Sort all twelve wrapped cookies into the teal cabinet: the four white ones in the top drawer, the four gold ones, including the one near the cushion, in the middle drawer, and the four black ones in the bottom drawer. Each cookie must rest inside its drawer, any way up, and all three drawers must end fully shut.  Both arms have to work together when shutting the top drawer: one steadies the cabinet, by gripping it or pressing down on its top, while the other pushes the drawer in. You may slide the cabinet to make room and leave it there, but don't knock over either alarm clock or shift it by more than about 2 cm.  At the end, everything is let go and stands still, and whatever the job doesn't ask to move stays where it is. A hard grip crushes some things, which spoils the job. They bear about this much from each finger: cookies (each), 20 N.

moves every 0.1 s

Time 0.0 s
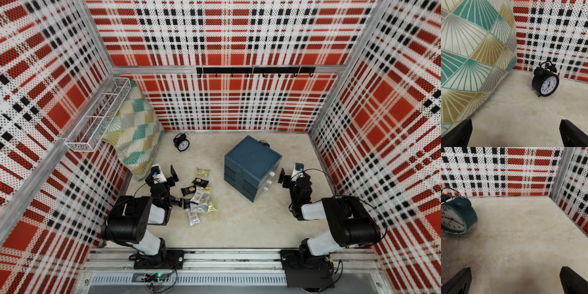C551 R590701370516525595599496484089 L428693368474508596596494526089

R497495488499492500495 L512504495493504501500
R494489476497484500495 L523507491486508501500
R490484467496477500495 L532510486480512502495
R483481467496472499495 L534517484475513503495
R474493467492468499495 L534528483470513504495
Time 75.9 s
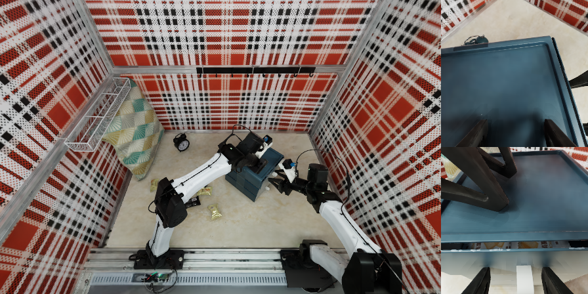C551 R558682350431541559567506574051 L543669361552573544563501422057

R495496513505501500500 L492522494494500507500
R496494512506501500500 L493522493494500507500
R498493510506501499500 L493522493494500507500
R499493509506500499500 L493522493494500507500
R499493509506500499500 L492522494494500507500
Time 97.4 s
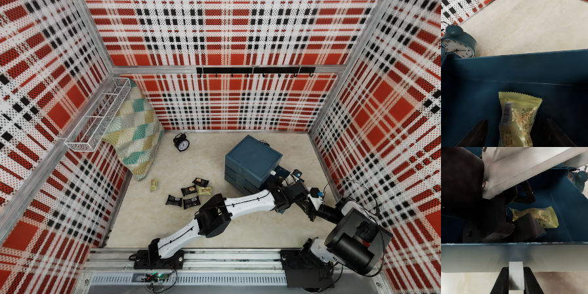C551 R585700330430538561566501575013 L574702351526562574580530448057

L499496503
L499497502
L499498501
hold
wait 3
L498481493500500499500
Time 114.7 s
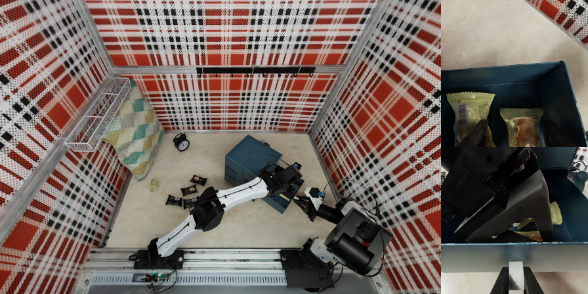C551 R584700330430538561566502575013 L581698345555575537566488426057

L497506499
L497506499
L497506498
L497505498
L497505498
L497505498
L497505499
L497505498
L497505498
L497505498
L497505499
L497505499
L497505499
L497504499
L498504499
L498504499
L499503499
L499503499
L495485495
L490468490499501502500
L481455480
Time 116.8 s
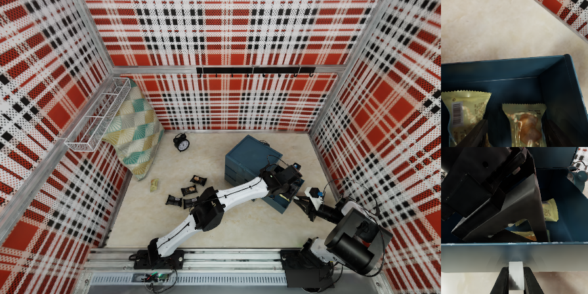C551 R584700330430538561566502575013 L578700344551579535567490426057

L476441472
L476434467501496496500
L487433476503495491500
L492434475505492488500
L491441476505489488500
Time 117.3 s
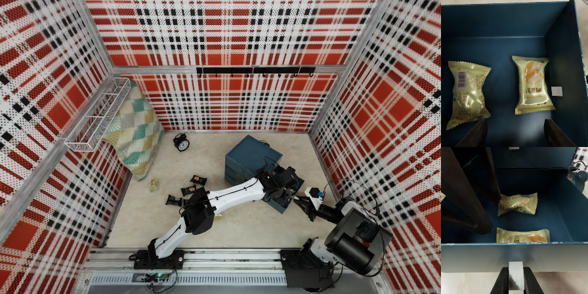C551 R584700330430538561566502575013 L566695334539586533571495430057

L483447473505485489500
L481445472505483488500
L480444472505481487500
L476452471503480489500
L473463471502479491500
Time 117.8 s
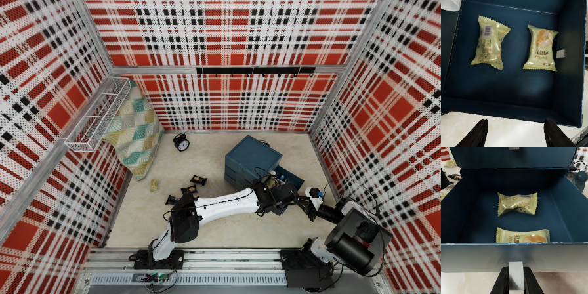C551 R584700330430538561566502575013 L554690323529586541583498444057

L470469477502478491500
L468469483503477490500
L467469491504477488500
L468472495505477488500
L468478500505478488500
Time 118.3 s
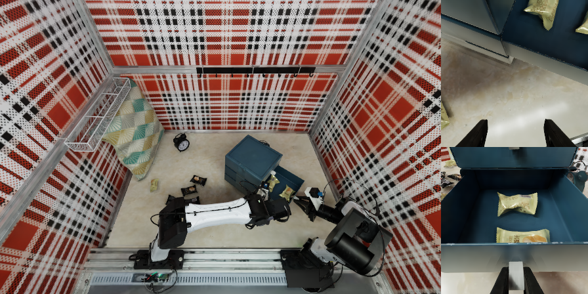C551 R584700330430538561566502575013 L537694316512588546594504467057

L470482502504479488500
L472485503504480488500
L474485504504480488500
L474486505505481488500
L473488506505480488500
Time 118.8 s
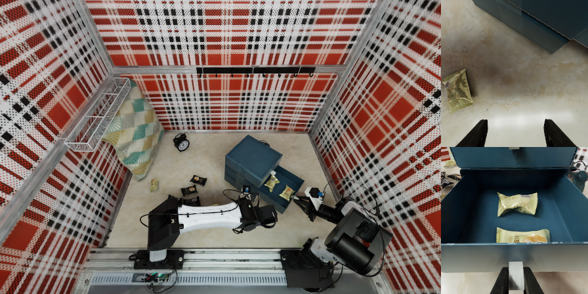C551 R584700330430538561566502575013 L523700315500588547599507487057

L471490507505480489505
L472490508505480489505
L473492508505480489500
L475492508505481490500
L479491507505483490500
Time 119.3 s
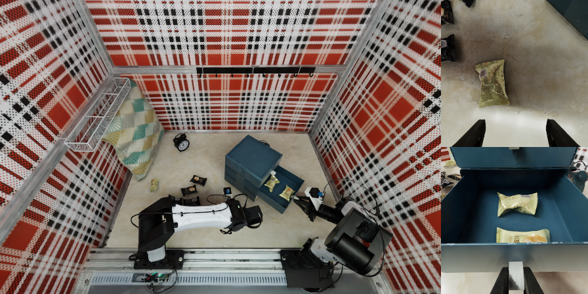C551 R584700330430538561566502575013 L505707316485588545599510513061

L485489507505486490500
L490488506506488490500
L494487506506491490500
L499485506506493490500
L502484507506494490500
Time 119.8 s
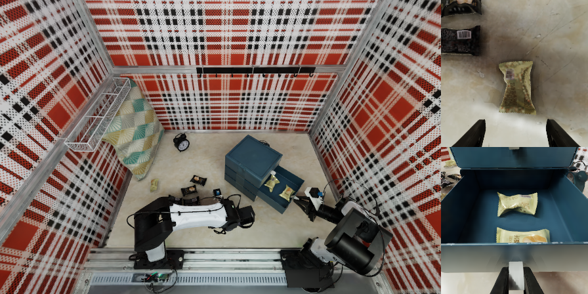C551 R584700330430538561566502575013 L496710316478588542596512526061

L504483507506495489500
L504484507506496490500
L504484507505496490500
L506485507506496490500
L506485507506496490500
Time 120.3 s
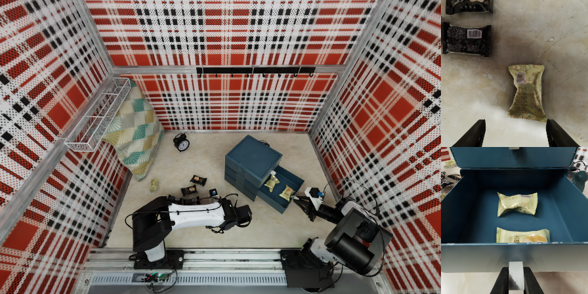C551 R584700330430538561566502575013 L493712317475588541594512531061

L508484506506497490500
L511482507506498489500
L513481507506499489500
L513482507506499489500
L514482507506499490500
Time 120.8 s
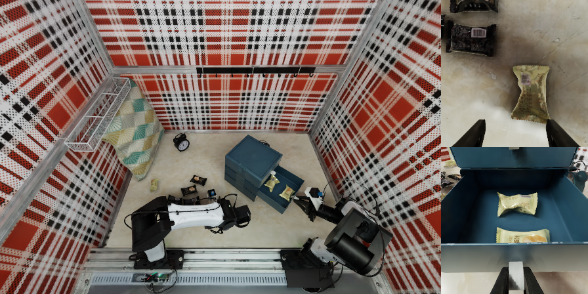C551 R584700330430538561566502575013 L492712317475588541594512533061

L514482507506499490500
L513484507505500491500
L512487506504500493500
L510492504503500495500
L507496503
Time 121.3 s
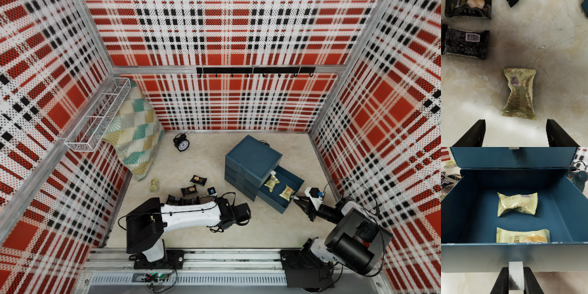C551 R584700330430538561566502575013 L494708318482588544594503534061

L503499501
hold
hold
hold
L498513507499501500500
L497525515
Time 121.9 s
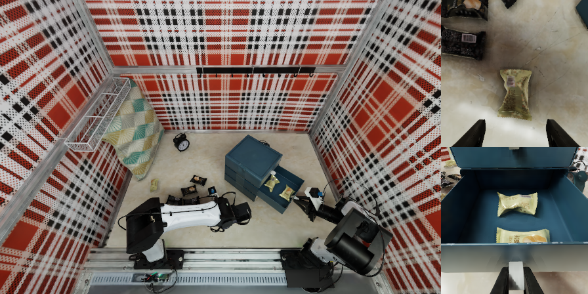C551 R584700330430538561566502575013 L496708320484588545594500534061

L494535521499502501500
L493543515499503503500
L496546508498504503500
L499540503498503503500
L499532502499502502500
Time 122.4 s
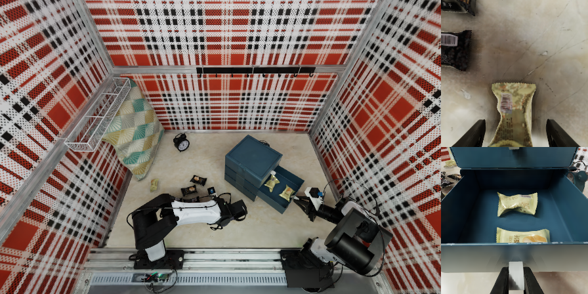C551 R584700330430538561566502575013 L495720324484588546594500533061

L498523501
L495518499
L494514498498501503495
L492513498498501504495
L491513497498501505495
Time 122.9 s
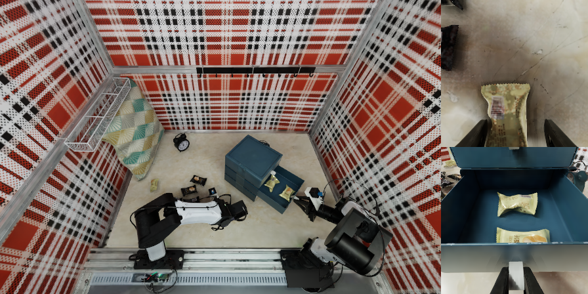C551 R584700330430538561566502575013 L496722325486587547594497533057

L490513497497501505495
L490513497497501505495
L491511497498501504495
L495506498498501502495
L499502499499501501495
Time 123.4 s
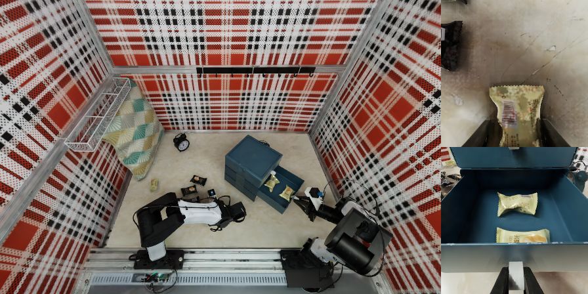C551 R584700330430538561566502575013 L494725324483588545595502532048

L501500500499500500495
L501500499500500500495
L501500499500500500495
L501499500500500499495
L501499500500500499495
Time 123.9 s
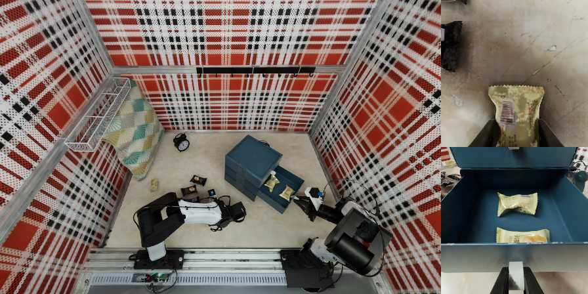C551 R584700330430538561566502575013 L493725325482588545595502532040

L501499500500500499495
L501499500500500499495
L501500500500500499495
L501499500500500500495
L500499499500500500495
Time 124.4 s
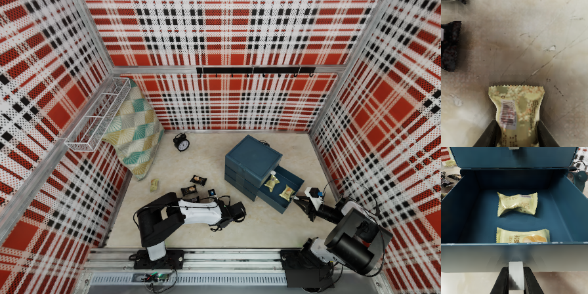C551 R584700330430538561566502575013 L494725325483588545595502532035

L500500499500500500495
L500500499500500500495
L501481499500500500508
L501462499
L507442497
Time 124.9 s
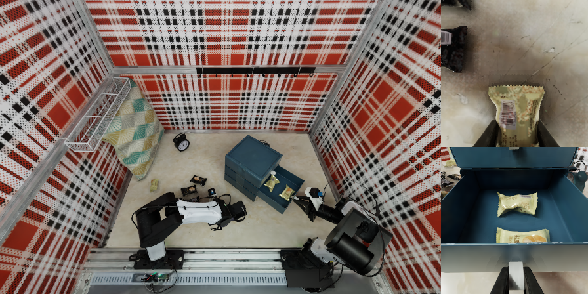C551 R584700330430538561566502575013 L494720325482588545595503532035

L512429494
L507447492
L498469490498499503500
L490489491497499505500
L491495494498499504500
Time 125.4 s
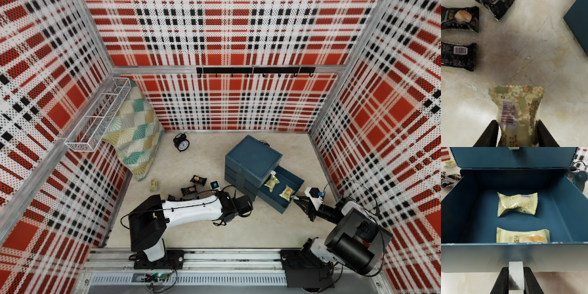C551 R584700330430538561566502575013 L497705324483588545595502532035

L497494497
L500494498
L501494499
L501494499
L502495499
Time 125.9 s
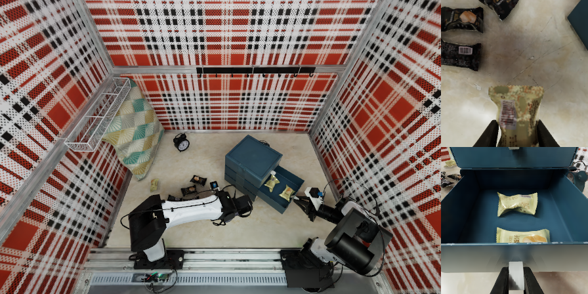C551 R584700330430538561566502575013 L497705323482588545595503532035

L501496499
L501497499
hold
hold
hold
L514492499502504499500
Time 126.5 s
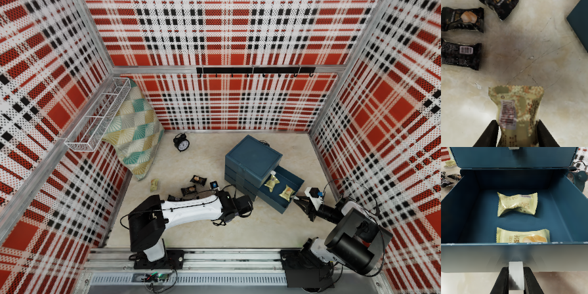C551 R584700330430538561566502575013 L497704323482588545595503532035

L527486497503509500500
L538482497504512500500
L539485497505514503500
L536490499506514507500
L534491499506514508500
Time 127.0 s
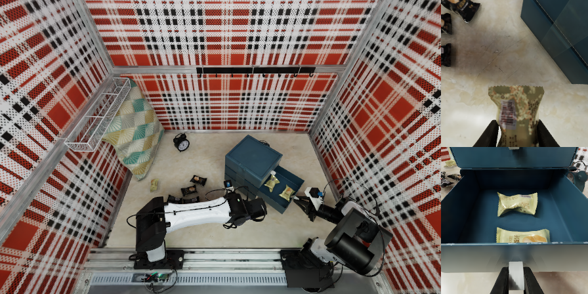C551 R584700330430538561566502575013 L513695320495586550598496518035

L535489501507515508500
L535488501507515507500
L535488501508515507500
L536489501508515507500
L538490501508515508500
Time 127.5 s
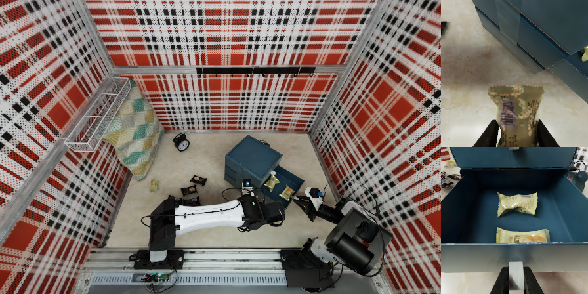C551 R584700330430538561566502575013 L527687318503583556600495501035

L538491502508515508500
L539492505508516507500
L539493507508516507500
L540494509509516507500
L541498516509517507500
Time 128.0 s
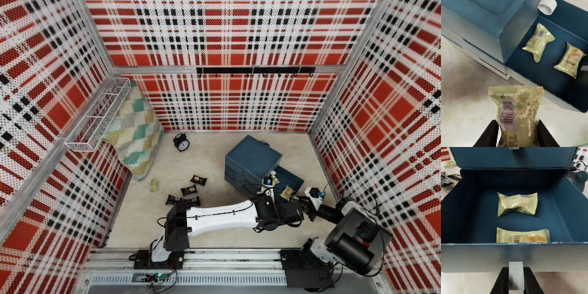C551 R584700330430538561566502575013 L544679318514578560598497481035

L541503522509518507500
L540506527509518507500
L541509534509517505500
L540511541509516503500
L540512542508516502500
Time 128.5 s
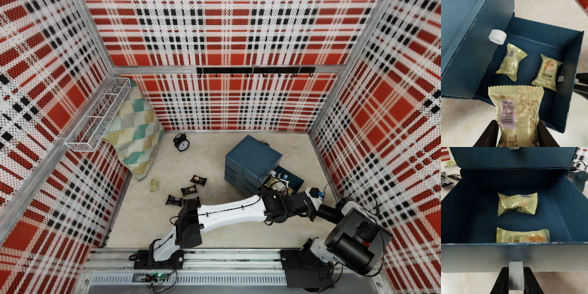C551 R584700330430538561566502575013 L556678326522574563592506462035

L540516541507517502500
L541518539506518501500
L530529532499514504500
L521536525493509505500
L513536517491505505500
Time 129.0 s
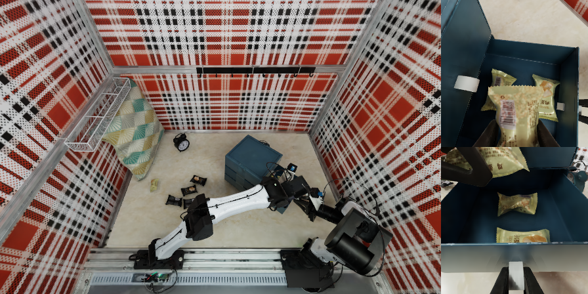C551 R584700330430538561566502575013 L565684338528575560586508449035

L505538511490503507500
L500537507491503507500
L500534506492502506500
L499531507494501506500
L501529508496501504500
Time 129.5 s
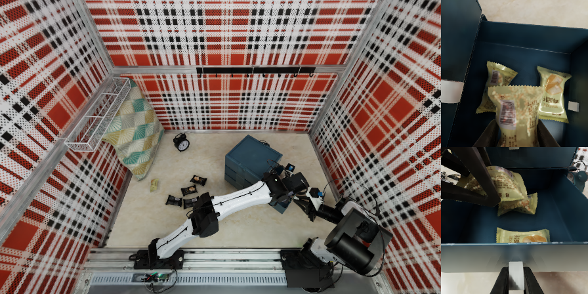C551 R584700330430538561566502575013 L564690339524582552584509447035

L502527508497501503500
L501527508498501502500
L501528509
L501528509
L504519510
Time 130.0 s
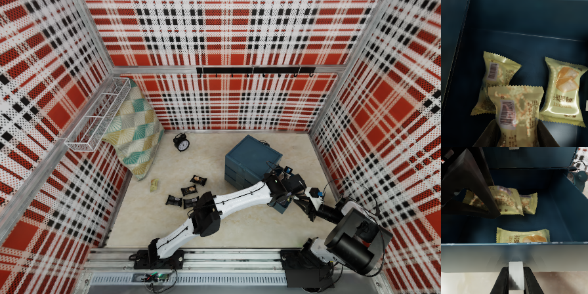C551 R584700330430538561566502575013 L563697339520585549584511447035

L506511510501500498523
L507506509501500497523
L506505509501501497514
L506505509501500497500
L506505509501500497500
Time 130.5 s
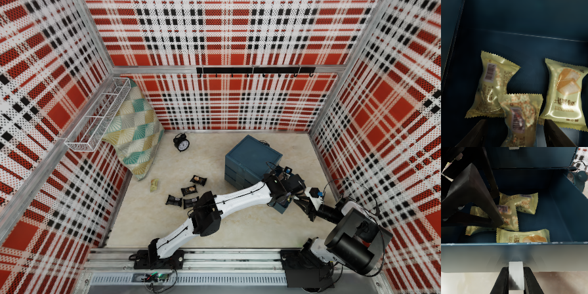C551 R584700330430538561566502575013 L563698340522584549584510447057

L504506507
L503507504
L502507501
L501506499
L500505499
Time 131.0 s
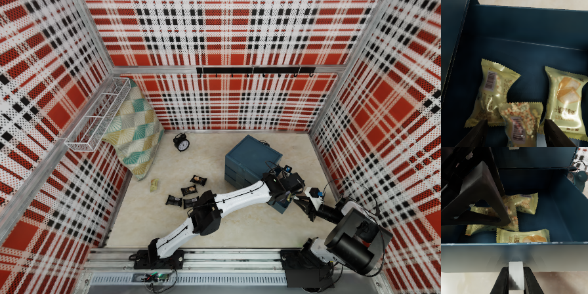C551 R584700330430538561566502575013 L564698342524583550584508447057

L499505499
L499504499
L499504499
L499504499
L500503499
hold
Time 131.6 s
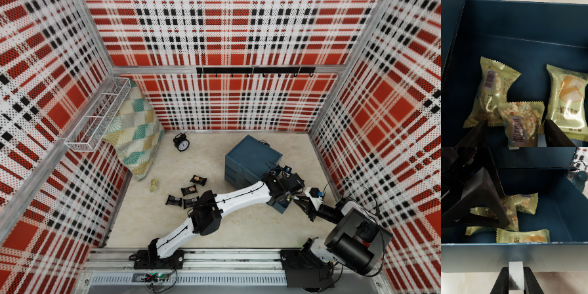C551 R584700330430538561566502575013 L564699341523584550584509447057

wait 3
L500497500
L500497500
L500497500
L500497500
L500497500
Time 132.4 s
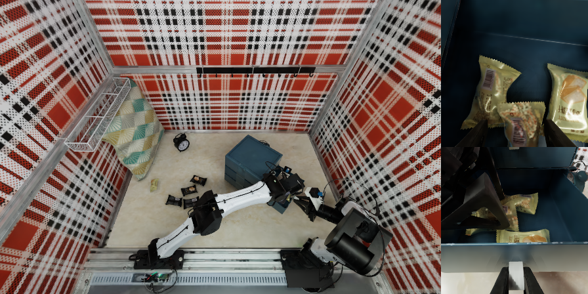C551 R584700330430538561566502575013 L564700341523584550584509447057

L500498500
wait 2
L503480498506501497500
L506461495511501494500
L506447488515501491500
L506435480518501488500
L494440472514499489500
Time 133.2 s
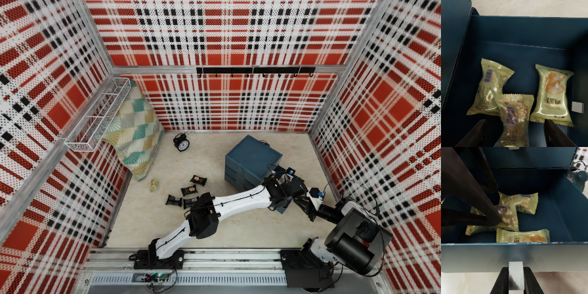C551 R584700330430538561566502575013 L565692337527578557583511445057

L484451471510496490500
L474467473505493493500
L469479474503492495500
L466484476501491496500
L464485476501491496500
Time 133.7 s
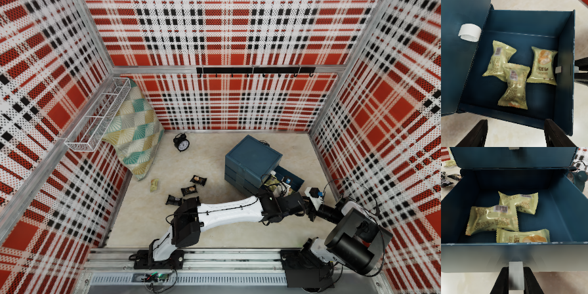C551 R584700330430538561566502575013 L556684324527575560585510449057

L459486481500491495500
L453488486500491496500
L451491492500491496500
L453493501500492496500
L453496508500492496500
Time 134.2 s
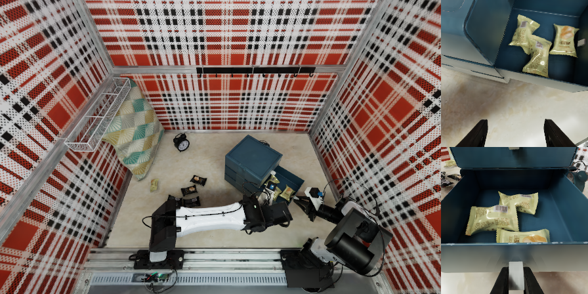C551 R584700330430538561566502575013 L539684318523577560588509454057

L454498513500492496500
L454499516500492496500
L456500515499494495500
L458501513499495495500
L458502513499495496500
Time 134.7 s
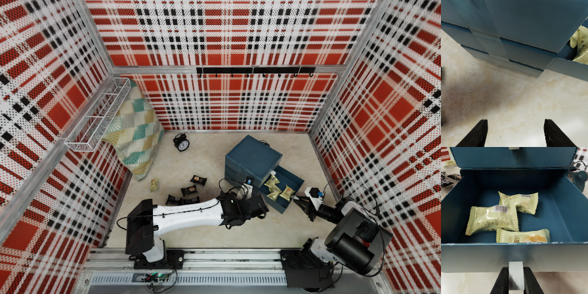C551 R584700330430538561566502575013 L521686323518578560592508463057

L459503512499496496500
L459504512499497497500
L458505511498497497500
L458504511499497497500
L459505511499497498500
